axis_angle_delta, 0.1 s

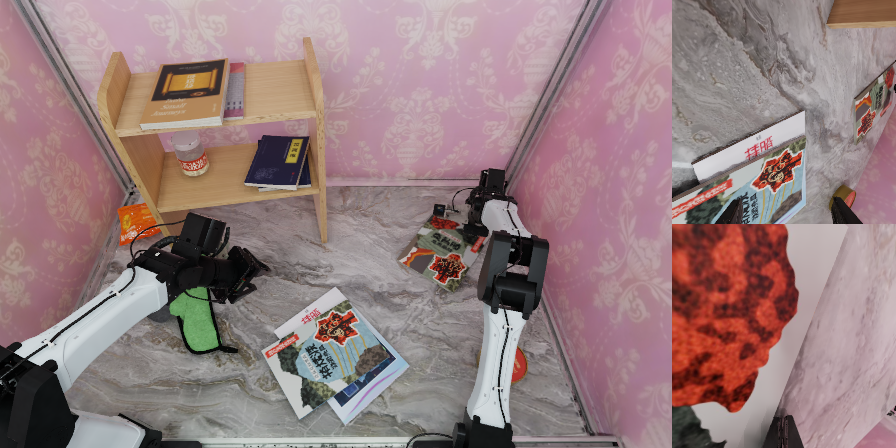R 594 -442 13, 53 -10 -84, 82 -19 54, 0. L 316 108 157, 37 -52 -77, 45 -63 64, 51. Camera -121 -53 877, 63 0 -78, 0 -100 0

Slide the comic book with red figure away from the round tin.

right position: -3.7 1.9 -2.2; rotation: 0.23 0.96 0.15 8.5
left position: 0.0 0.0 0.0; rotation: -0.36 -0.91 -0.19 0.1; gripper: 5.0
